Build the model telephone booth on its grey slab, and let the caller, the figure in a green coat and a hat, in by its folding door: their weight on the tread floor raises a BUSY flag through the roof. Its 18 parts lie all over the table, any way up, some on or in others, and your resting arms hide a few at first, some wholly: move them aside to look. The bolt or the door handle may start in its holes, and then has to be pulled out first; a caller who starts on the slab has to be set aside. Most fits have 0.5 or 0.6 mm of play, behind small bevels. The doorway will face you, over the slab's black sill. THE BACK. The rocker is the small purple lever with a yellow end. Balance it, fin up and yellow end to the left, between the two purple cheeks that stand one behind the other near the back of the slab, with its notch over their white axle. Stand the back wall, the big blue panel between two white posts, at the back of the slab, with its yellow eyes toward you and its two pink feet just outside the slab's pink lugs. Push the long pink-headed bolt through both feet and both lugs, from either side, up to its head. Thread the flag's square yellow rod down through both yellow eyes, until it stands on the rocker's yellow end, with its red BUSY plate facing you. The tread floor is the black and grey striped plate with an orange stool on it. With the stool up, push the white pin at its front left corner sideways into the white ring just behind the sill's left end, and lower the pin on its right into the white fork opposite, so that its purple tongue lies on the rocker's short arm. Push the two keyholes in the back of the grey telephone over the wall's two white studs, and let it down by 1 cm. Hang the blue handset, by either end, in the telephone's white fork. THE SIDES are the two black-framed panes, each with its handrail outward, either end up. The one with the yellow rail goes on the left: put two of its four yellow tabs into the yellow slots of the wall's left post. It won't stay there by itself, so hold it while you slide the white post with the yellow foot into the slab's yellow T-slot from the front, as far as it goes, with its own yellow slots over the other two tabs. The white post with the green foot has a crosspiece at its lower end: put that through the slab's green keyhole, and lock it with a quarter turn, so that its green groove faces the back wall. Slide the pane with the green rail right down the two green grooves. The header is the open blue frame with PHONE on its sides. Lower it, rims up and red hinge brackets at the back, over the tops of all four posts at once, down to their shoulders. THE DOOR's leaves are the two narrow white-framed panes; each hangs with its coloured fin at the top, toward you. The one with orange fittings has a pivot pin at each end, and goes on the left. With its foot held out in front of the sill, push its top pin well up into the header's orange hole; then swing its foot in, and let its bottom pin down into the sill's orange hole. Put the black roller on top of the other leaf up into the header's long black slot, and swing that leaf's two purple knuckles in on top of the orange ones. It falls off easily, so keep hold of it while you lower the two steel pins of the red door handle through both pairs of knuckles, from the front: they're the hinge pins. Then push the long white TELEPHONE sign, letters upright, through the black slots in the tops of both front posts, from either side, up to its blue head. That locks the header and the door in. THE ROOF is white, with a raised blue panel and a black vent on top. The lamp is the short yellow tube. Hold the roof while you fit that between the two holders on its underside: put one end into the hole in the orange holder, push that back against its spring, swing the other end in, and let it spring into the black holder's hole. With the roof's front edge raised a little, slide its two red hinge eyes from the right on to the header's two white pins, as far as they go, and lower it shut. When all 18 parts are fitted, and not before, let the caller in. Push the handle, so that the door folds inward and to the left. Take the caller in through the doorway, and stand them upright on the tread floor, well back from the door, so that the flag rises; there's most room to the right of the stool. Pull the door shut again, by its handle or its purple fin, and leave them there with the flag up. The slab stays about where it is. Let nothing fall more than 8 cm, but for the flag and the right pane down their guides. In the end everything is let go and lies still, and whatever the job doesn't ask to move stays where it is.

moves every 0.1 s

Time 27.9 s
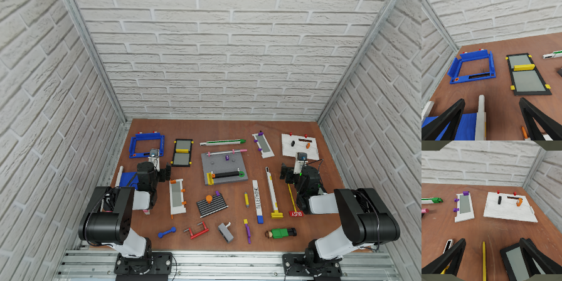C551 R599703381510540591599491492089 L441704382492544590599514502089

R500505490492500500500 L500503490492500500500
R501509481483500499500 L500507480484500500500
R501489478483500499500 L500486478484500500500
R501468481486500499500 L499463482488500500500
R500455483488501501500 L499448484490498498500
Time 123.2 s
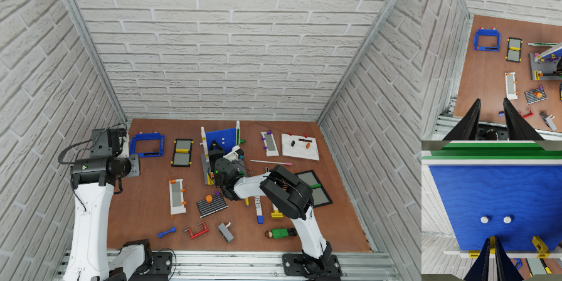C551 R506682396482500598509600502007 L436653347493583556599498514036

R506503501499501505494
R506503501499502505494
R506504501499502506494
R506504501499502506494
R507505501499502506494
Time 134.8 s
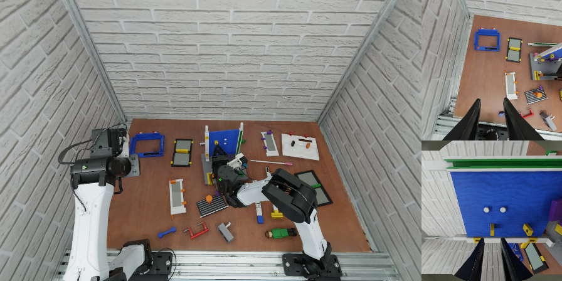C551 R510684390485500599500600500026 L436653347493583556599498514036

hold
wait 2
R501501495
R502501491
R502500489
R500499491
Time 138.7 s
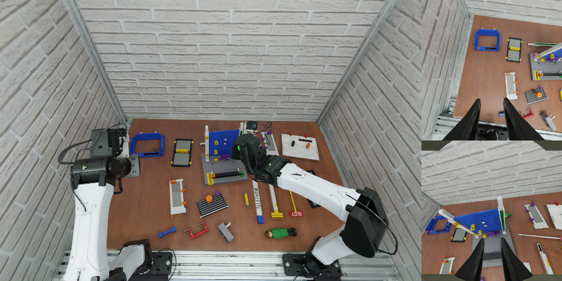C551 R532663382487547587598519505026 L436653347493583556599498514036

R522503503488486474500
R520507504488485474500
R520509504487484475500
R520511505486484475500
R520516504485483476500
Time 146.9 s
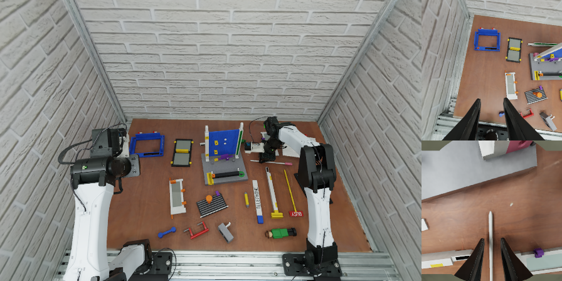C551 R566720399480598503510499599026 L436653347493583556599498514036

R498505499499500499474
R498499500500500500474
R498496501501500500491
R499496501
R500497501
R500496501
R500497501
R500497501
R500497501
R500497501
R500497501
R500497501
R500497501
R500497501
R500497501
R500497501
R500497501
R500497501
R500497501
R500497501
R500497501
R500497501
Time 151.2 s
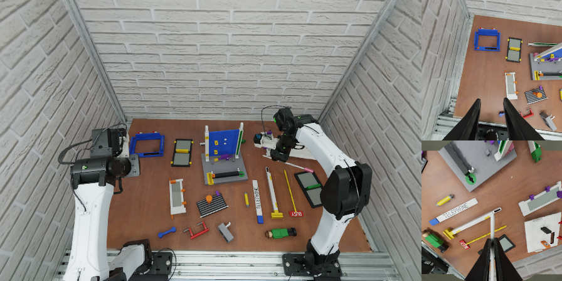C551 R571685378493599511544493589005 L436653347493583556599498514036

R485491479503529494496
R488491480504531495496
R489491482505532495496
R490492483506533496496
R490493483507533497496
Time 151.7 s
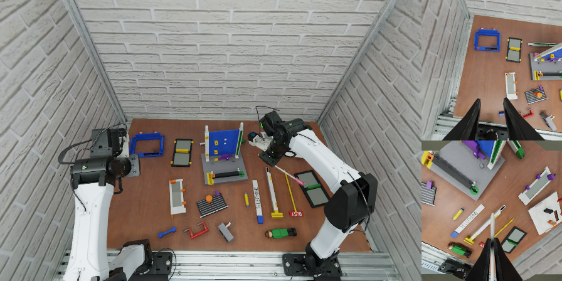C551 R562677370501598521570484570005 L436653347493583556599498514036

R491493483508533498496
R492492484510532499496
R493491486511532501496
R494492487512531502496
R493492489513531504496
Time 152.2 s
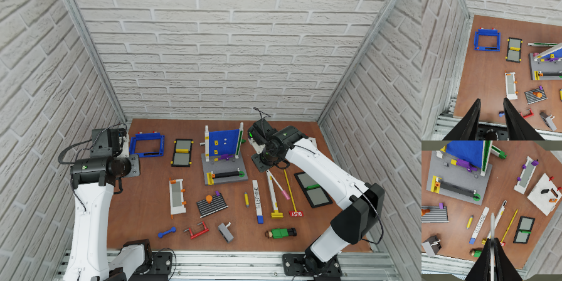C551 R555671362507594533589480541005 L436653347493583556599498514036

R492492489513530505496
R492494491512527505496
R494495494512524505496
R496498497510520504496
R496500499509516504496
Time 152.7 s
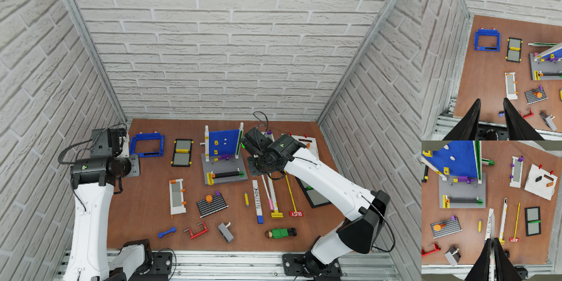C551 R550667356508590543598484515005 L436653347493583556599498514036

R495502503508513503496
R494503504507512503496
R493504507507511503496
R493505508507510503496
R493507509506508501496
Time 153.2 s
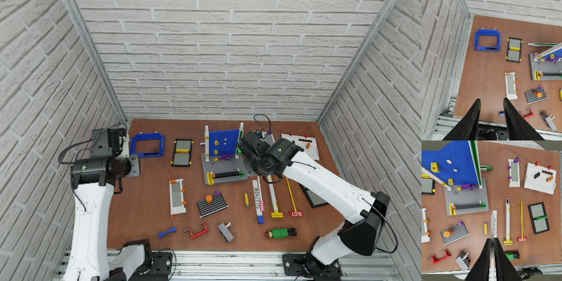C551 R547666356508588548599490503005 L436653347493583556599498514036

R494509508505506500496
R496509508504504498496 L502493501502505504500
R498510507502503497496 L504487502504509507500
R499509507502502497496 L509476506507515511500
R499509507502502497496 L514467509510519514500
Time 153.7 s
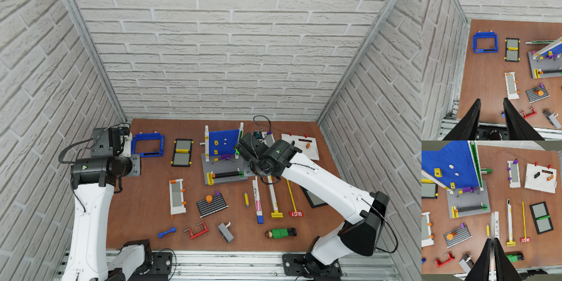C551 R546666356507587550600492500005 L437652347494582557600502508036

R499509507501502497496 L519467513509522515500
R500509507501502496496 L521472516507523515500
R500509506501501496496 L522482522504523515500
R500508504500501497496 L522490526501522514500
R500505502 L515491534501514512500
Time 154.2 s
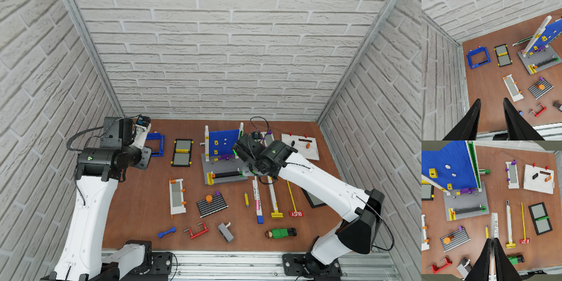C551 R546668357510586550599489498005 L447643355501577563595518476036

L508487541502507510500
L502486533503502507500
L491476523507494503500
L483467514511489500500
L481465509511488499500
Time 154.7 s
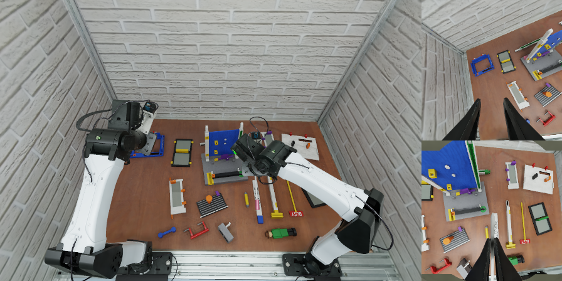C551 R546668358511586551599489498005 L447636365497574567594525477036

L480462507512490499500
L480462505512493501500
L482462504513496502500
L488460495513500503500
L494459487513504503500
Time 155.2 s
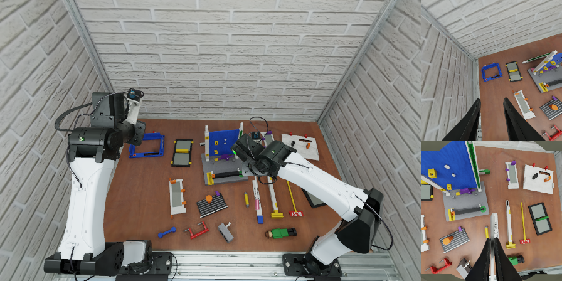C551 R546668358511586551599489498005 L441623366491564576595528488036

L498457480514506503500
L501463480512506502500
L502469479509505504500
L501477483507504505500
L499483485505503506500
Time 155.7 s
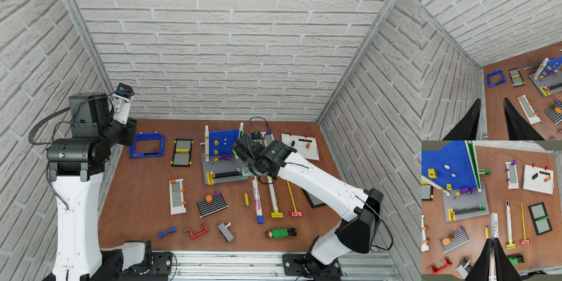C551 R546668358511586551599489498005 L440611360493553585593533487036

L499486485504503506500
L499486486504502505500
L498486488504501504500
L498488489503501504500
L498489490503501504500
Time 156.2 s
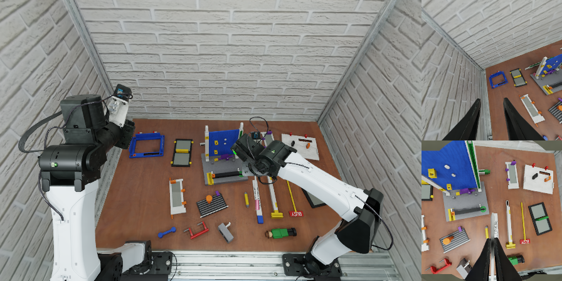C551 R546668358511586551599489498005 L440607356493549587591538486036

L498489490503501504500
L498489490503500504500
L498491491503500503500
L498493493
L498495494
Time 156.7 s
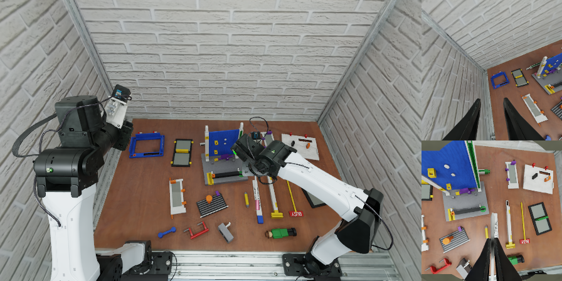C551 R546668357511586550599488498005 L440605354492547588590541486036

L499496496
L499497497
L499497497
L498497497
L499497497
L499498499
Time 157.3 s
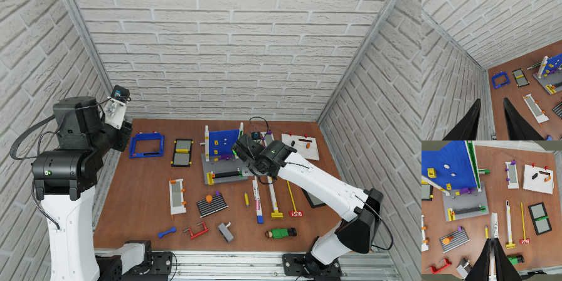C551 R546668357511586550599488498005 L440605354491547588590542487036

hold
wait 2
L512502501498505504500
L523504502497509509500
L535509503495514513500
L538515505493516516500
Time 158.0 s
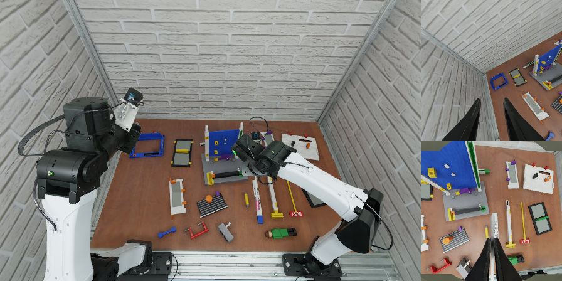C551 R546668357511586550599489498005 L448605353498547588584549476036

L524514505494510512500
L524515504494510513500
L528515501495512514500
L524513501496510512500
L526515500496511513500
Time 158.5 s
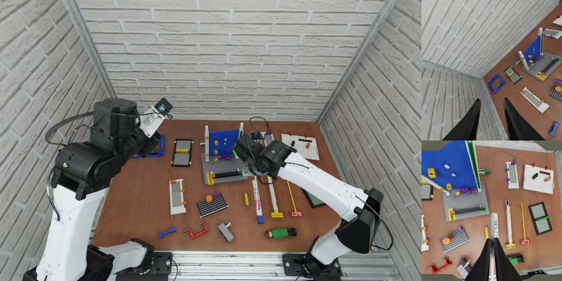C551 R546668357511586550599489498005 L460607353507551586570559459036

L529517499495512515500
L538520495495516518500
L540521494496517520500
L537519491498516521500
L535518488499516521500
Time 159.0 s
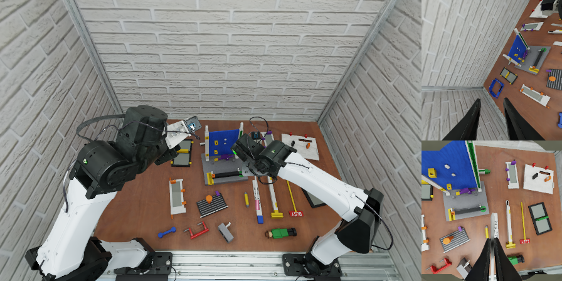C551 R546668357511586550599489498005 L476611348518554582545570444036

L535518486500516521500
L534518485500516521500
L531518485501514520500
L529516485502513518500
L524514486502511516500
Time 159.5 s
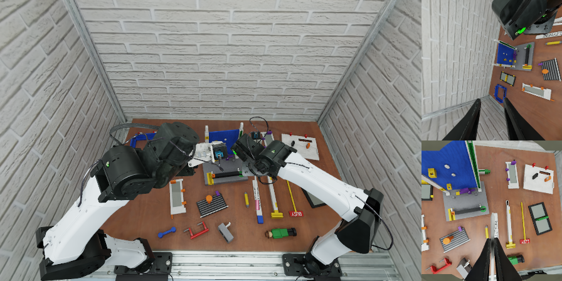C551 R546668357511586550599489498005 L491614340526556578515578439036

L521513487503510515500
L521514488503509515500
L522514488504508514500
L525517488504508515500
L528519487504509516500
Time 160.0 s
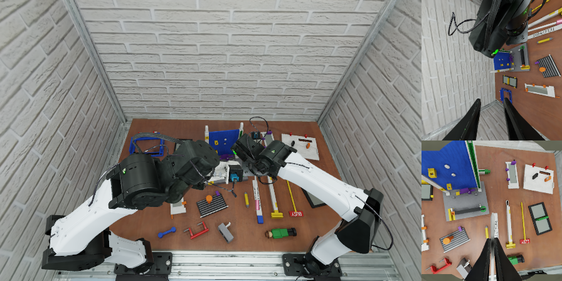C551 R546668357511586550599489498005 L501616334531556577495582442036

L530518486503511515500
L531517484503512515500
L529514483503514514500
L527511481503515513500
L526507479503516512500
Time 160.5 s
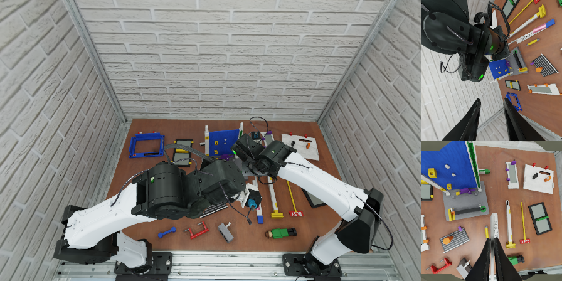C551 R546668357511586550599489498005 L513621326537559572471581449036

L527505476502518511500
L528506472502520512500
L528509469502522513500
L527512467503523515500
L527515466504523516500
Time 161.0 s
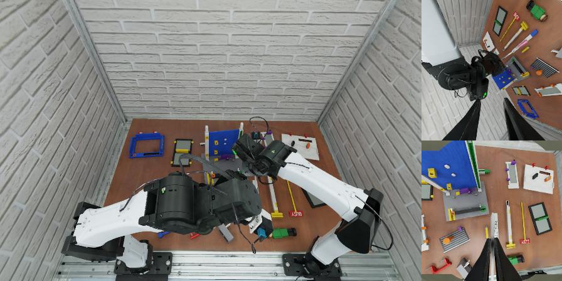C551 R546668357511586550599489498005 L523621315548560564450578463036

L526522469505520518500
L526528472506518520500
L524538479506515522500
L522543484507512523500
L514536491505508518500
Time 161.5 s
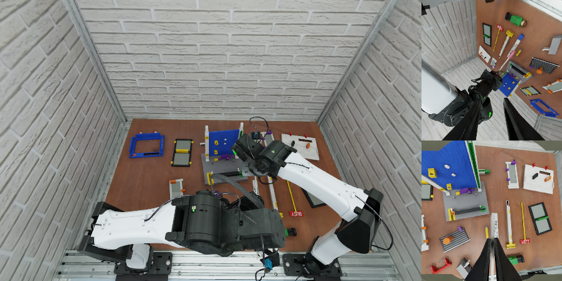C551 R546668357511586550599489498005 L533630306547567558428567481036

L513540495505505519500
L513543498505504520500
L513543499505503519500
L511549500505503521500
L509551502505502522500
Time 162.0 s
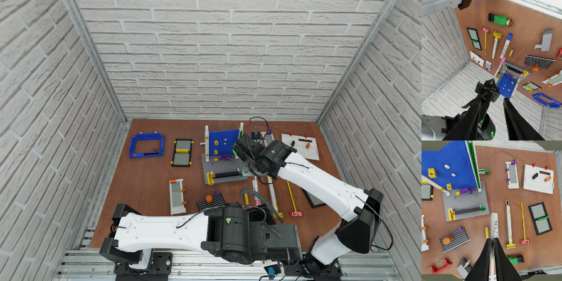C551 R546668357511586550599489498005 L538643305536572559415552488036

L506544503504502519500
L505546504504502520500
L502547504504503521500
L501547503503504522500
L500546502502506522500
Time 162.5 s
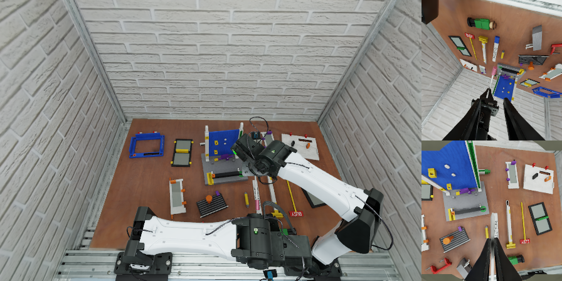C551 R546668357511586550599489498005 L541658305522577560406533493036

L498540503501507522500
L497535504501508522500
L503525510501508518500
L508517514501508516500
L512514519501506510500
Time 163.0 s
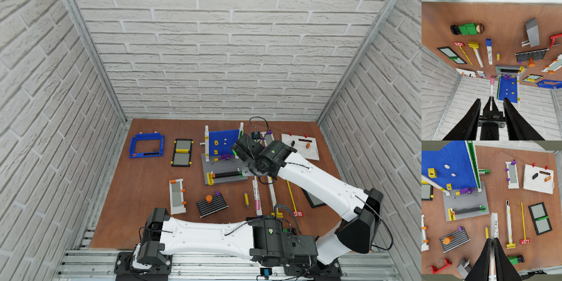C551 R546668357511586550599489498005 L544665308515578561401517502036

L512513520500504505500
L509516517500502504500
L507518513500501504500
L502522508499501506500
L497524506499500507500
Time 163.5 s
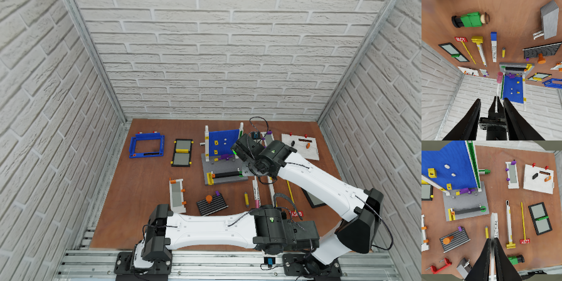C551 R546668357511586550599489498005 L548666314517577562402518505036

L493525505498499508500
L492524505498499508500
L492522505498498507500
L491522505498498507500
L491520504498498507500
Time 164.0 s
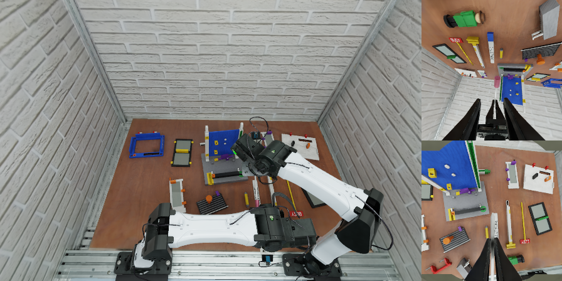C551 R546668357511586550599489498005 L547669316514577562401515503036

L492518502498499507500
L493516501498499506500
L494515500498499506500
L494515500498499506500
L493515500498499506500
L493515500498500506500
L494514500499500506500
L496511500499500504500
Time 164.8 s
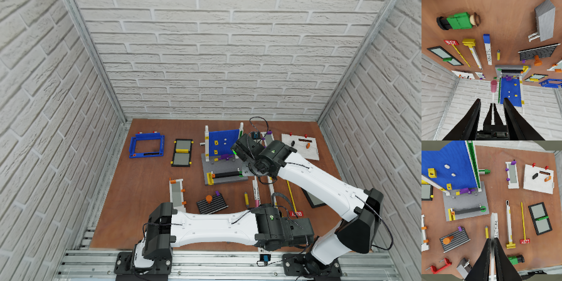C551 R546668357511586550599489498005 L545672317511579561401512502036

L498506500
L498502500
hold
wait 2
L500504505
L501509509
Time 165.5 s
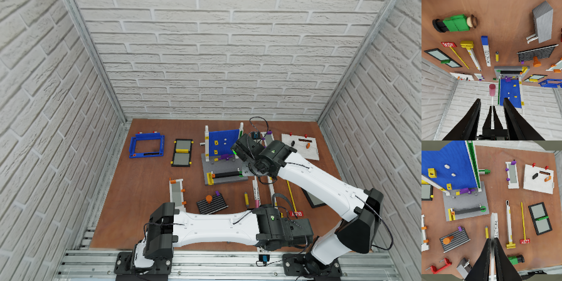C551 R546668357511586550599489498005 L545675317509579560401510502036

L502511511
L504508509
L506505507
L506504505
L505502504
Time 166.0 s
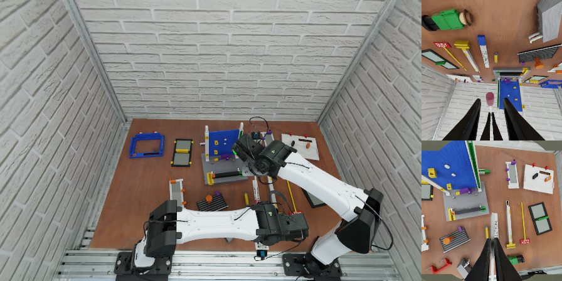C551 R546668357511586550599489498005 L545679321508579560400509502036

L505503504
L504503504
L504505505
L504503504
L504500502
